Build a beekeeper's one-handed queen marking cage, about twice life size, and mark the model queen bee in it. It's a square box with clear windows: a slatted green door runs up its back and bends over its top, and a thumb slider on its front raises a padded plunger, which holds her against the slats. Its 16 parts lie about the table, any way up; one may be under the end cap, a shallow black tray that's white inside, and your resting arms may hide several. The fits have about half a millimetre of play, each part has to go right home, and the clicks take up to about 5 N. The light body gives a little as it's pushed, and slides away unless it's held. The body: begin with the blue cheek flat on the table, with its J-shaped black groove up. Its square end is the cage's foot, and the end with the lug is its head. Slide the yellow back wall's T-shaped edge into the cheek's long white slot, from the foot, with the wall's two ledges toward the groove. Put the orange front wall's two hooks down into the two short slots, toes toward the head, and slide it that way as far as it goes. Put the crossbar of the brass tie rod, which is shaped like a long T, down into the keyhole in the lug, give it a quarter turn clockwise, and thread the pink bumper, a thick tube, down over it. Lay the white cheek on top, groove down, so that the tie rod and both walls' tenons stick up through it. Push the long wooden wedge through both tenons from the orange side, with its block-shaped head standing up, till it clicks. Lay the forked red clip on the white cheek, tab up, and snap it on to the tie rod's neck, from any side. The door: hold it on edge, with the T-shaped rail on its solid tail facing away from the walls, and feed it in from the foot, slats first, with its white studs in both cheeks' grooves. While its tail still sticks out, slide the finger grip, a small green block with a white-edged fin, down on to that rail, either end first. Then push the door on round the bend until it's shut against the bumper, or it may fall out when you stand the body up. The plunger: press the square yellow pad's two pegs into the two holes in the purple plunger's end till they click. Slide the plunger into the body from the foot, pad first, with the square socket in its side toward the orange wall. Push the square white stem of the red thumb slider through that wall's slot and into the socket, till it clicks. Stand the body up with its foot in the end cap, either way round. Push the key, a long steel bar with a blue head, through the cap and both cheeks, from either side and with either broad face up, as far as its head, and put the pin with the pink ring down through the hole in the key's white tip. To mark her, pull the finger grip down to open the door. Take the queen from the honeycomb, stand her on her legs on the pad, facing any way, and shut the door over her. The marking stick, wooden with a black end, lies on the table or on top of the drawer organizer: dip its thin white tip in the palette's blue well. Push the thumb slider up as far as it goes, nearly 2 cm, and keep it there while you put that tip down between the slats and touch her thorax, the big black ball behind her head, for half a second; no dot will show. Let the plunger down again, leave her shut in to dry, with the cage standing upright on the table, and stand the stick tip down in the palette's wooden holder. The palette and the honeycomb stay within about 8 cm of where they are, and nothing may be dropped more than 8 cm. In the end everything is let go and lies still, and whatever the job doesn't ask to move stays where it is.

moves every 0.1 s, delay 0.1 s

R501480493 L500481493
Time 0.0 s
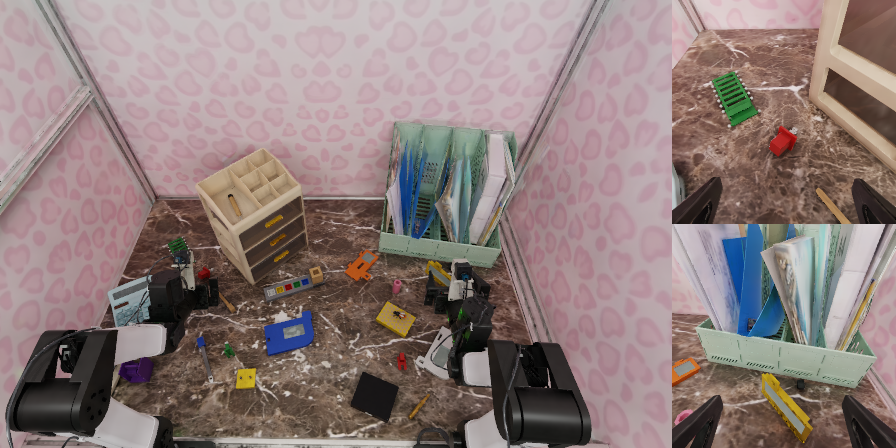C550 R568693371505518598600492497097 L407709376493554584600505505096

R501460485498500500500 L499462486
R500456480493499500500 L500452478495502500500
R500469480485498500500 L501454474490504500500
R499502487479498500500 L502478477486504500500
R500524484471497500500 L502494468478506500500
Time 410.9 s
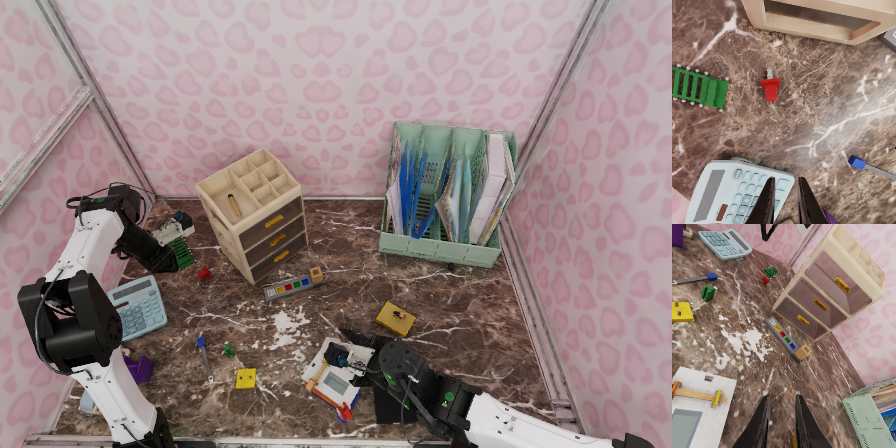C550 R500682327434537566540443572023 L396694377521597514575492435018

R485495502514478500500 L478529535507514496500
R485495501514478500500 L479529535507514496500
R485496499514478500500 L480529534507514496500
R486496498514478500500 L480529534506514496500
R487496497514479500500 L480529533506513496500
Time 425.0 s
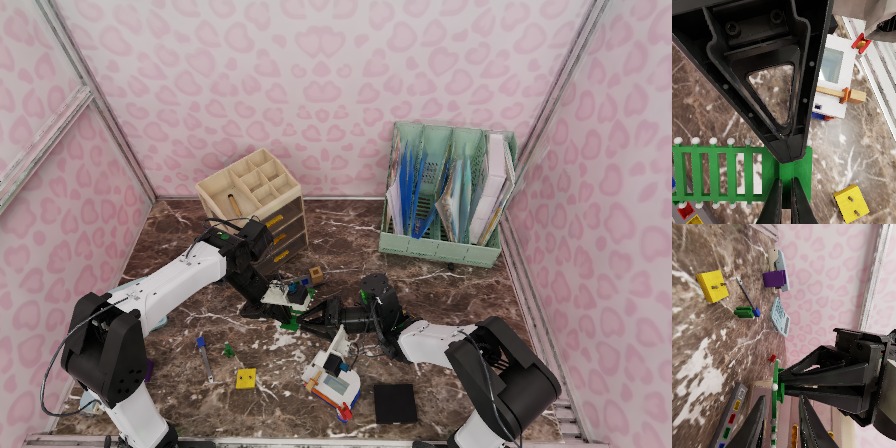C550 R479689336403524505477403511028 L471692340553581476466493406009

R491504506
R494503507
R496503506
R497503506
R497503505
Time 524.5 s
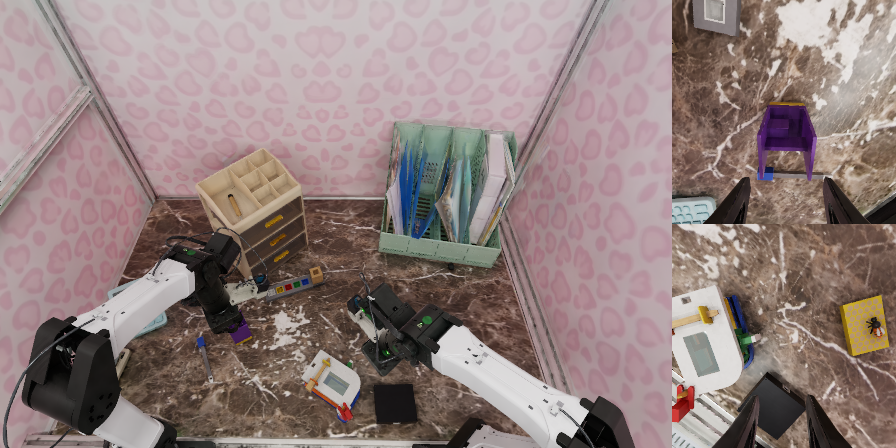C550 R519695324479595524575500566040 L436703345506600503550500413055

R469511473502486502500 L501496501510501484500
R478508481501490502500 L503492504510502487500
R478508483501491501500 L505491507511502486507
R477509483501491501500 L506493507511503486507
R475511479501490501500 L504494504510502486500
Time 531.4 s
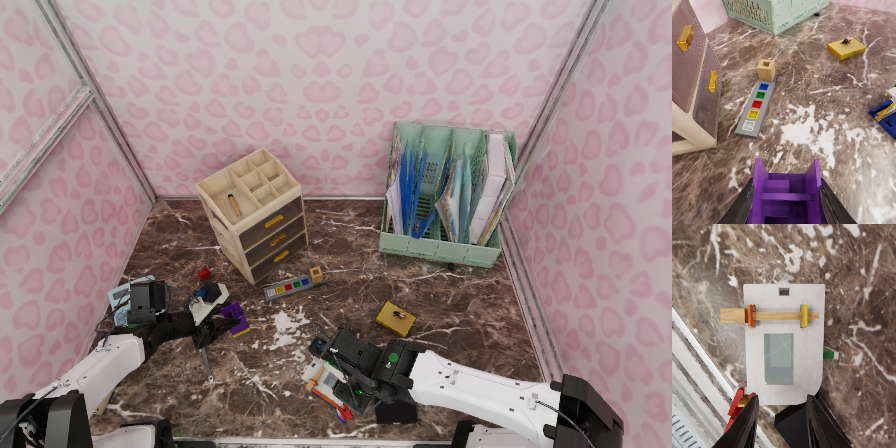C550 R503702309472594519555500583040 L440698347574551543550500414043

L504504500478481500490
L502503503479480501490
L502501505481479501490
L501498507482478501490
L501497508483477501490
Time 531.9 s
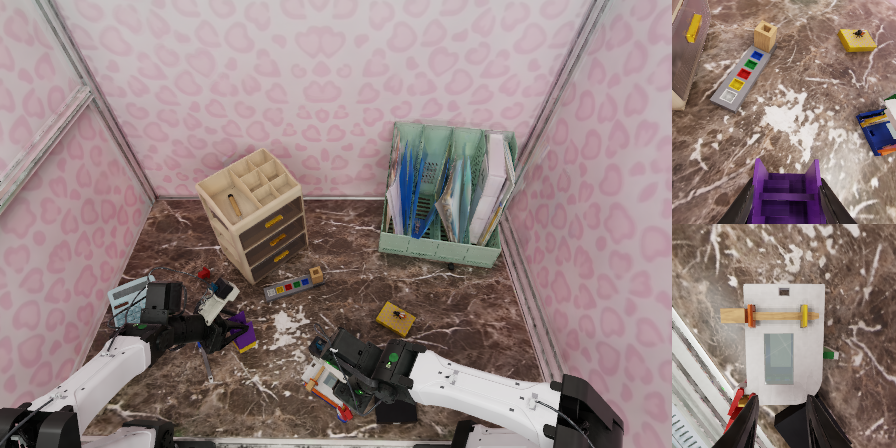C550 R503702309472594519555500583040 L443702343566564538565477427043

L501497508483477501490
L502498508483477501490
L502499508482477501490
L502501507481477501490
L502502506481477501490
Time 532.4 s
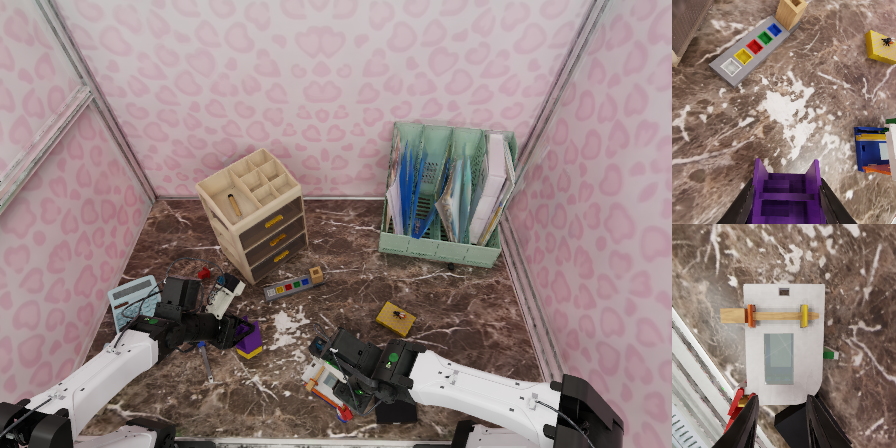C550 R503702309472594519555500583040 L446704342557575535579463451043

L502502505481477502490
L503502505481478502490
L503501505481478502490
L503502504481478501490
L503502503481478502490
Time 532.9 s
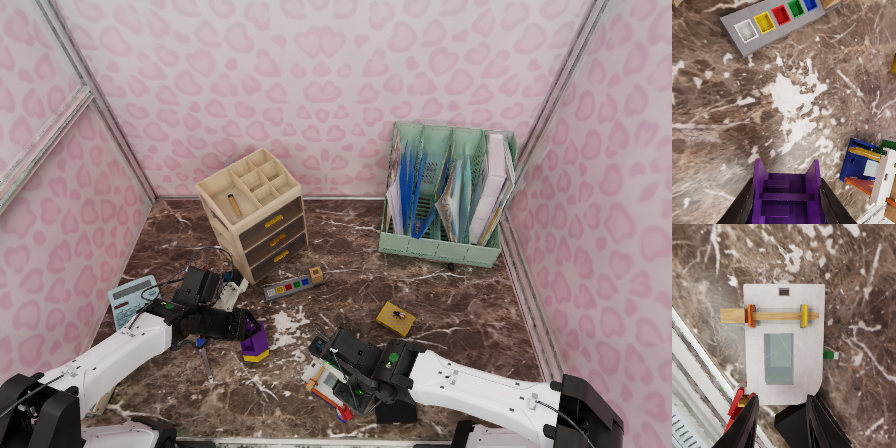C550 R503702309472594519555500583040 L449706342548584525588456481043

L504503502481478502490
L504503501481478502490
L504503501481478502490
L504503500481479502490
L505503500481479502490
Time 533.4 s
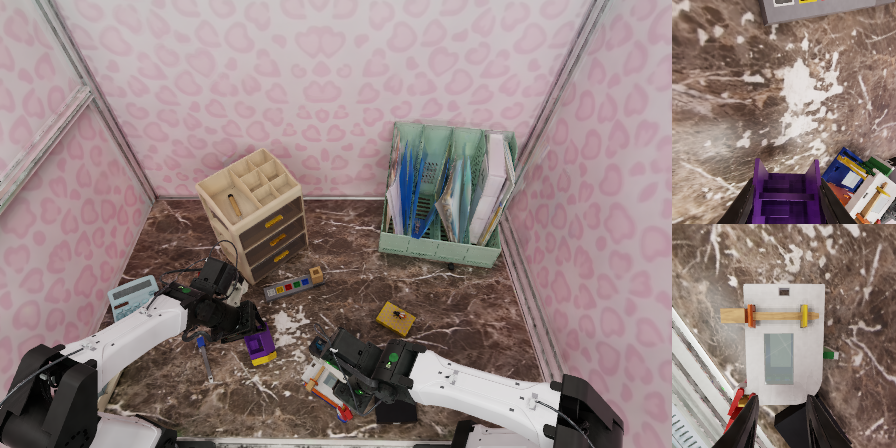C550 R503702309472594519555500583040 L452708341541590512589457513043

L505503499481479502490
L506504498480479502490
L506503497479480502490
L507503497479480501490
L508503496479480501490
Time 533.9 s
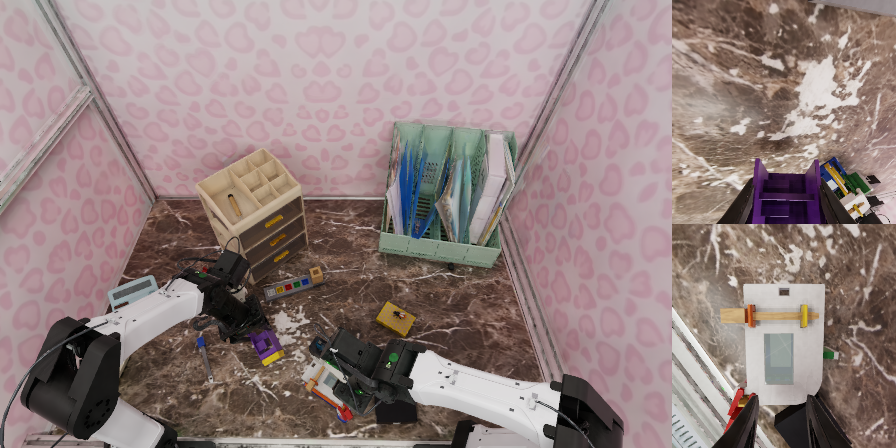C550 R503702309472594519555500583040 L454710341537593500584466542043

L509503494478480501490
L509503493478480501490
L508502493478480501490
L508502493477480501490
L508502493477480501490
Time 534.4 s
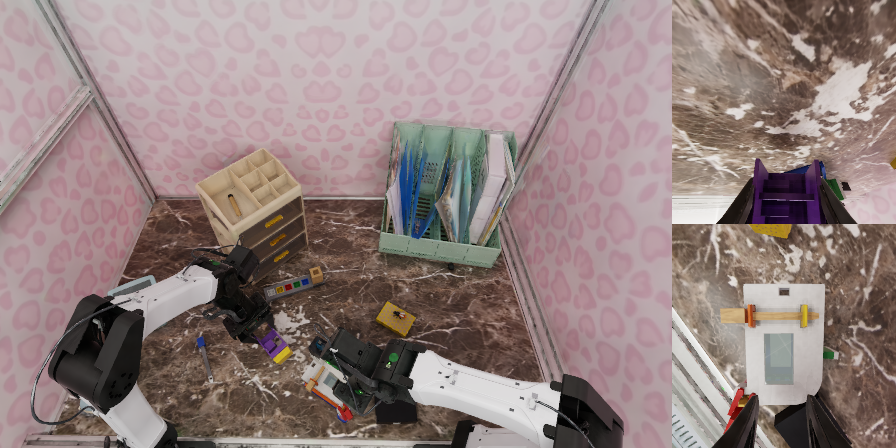C550 R503702309472594519555500583040 L457712340538591485572481566043

L511504491478482501490
L513506487479484501490
L513507487485488501490
L513507488490492501490
L511506490494495501490
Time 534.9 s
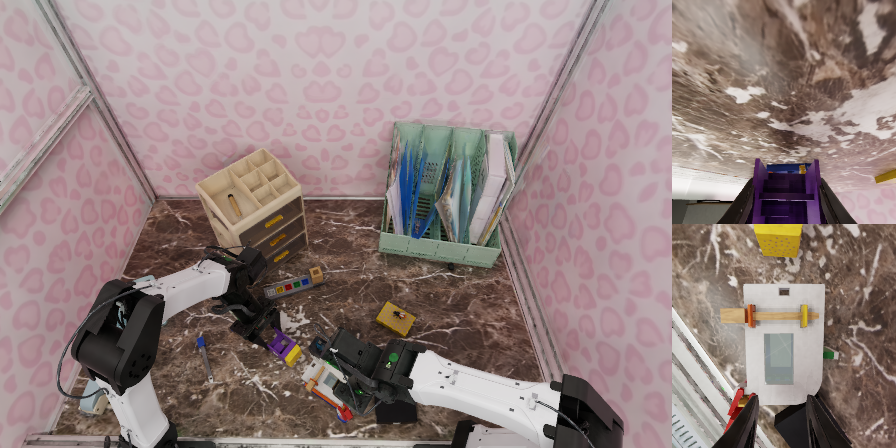C550 R503702309472594519555500583040 L461715338541588474559497580043

L509507491495496500490
L507509492496497501490
L506509493496497501490
L506509493497498501490
L505509493496498501490
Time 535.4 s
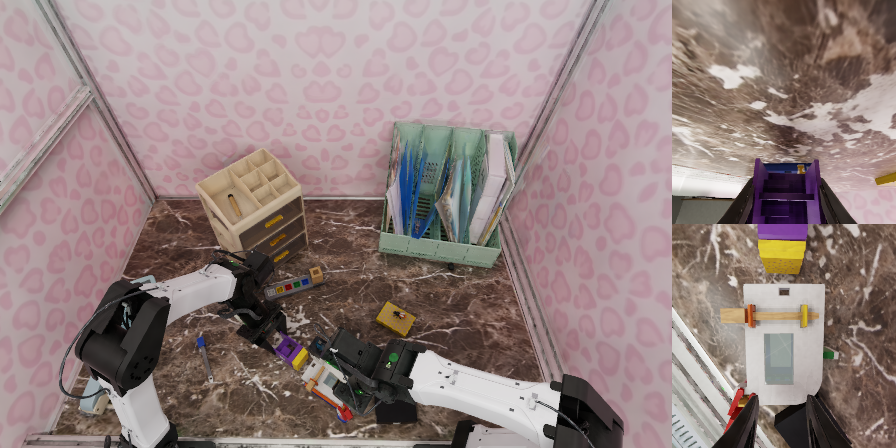C550 R503702309472594519555500583040 L464717336541587473558498582043

L503507493496498501490
L502506495497498501490
L500505495497498501490
L500504495497499501490
L500503495497499501490
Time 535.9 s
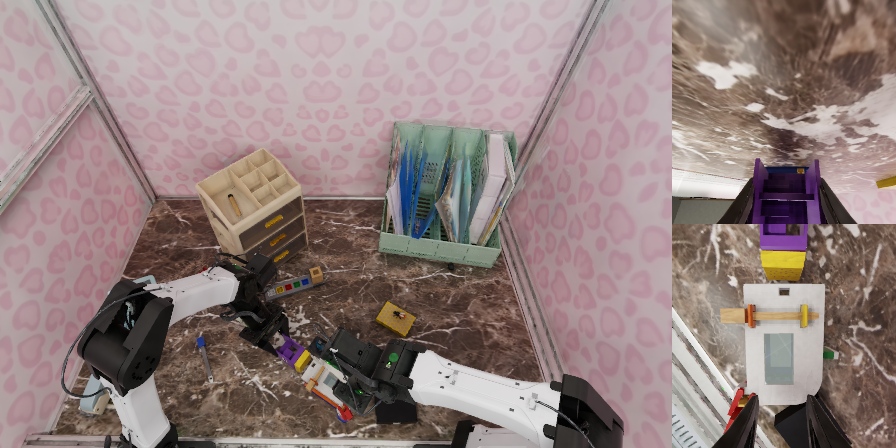C550 R503702309472594519555500583040 L466718335541587473557498582043

L500503495497499501490
L500503495497499501490
L499503496
L499501497
L500500499
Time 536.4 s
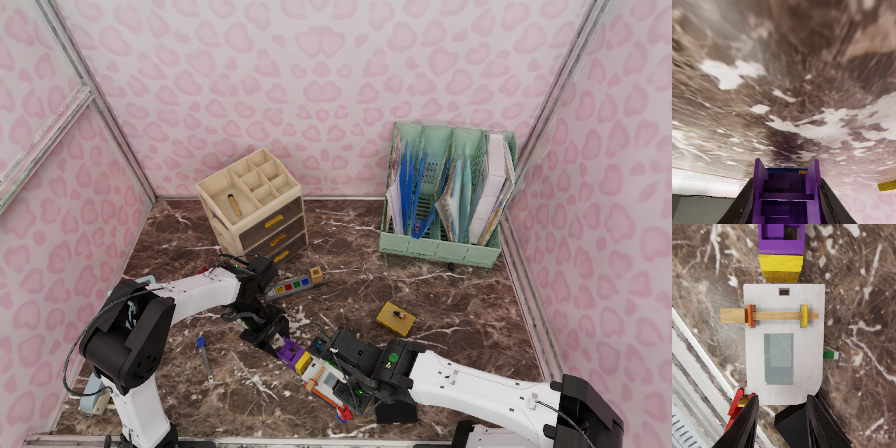C550 R503702309472594519555500583040 L466719334541587472556500583043

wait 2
R500505500 L503500498499501500490
R500510499500501500500 L506500498499502500490
R500515499 L509501497
R498516500500502501500 L510500499500503499490
R497514501501503502500 L508498502
R496513502501503502500 L505497505
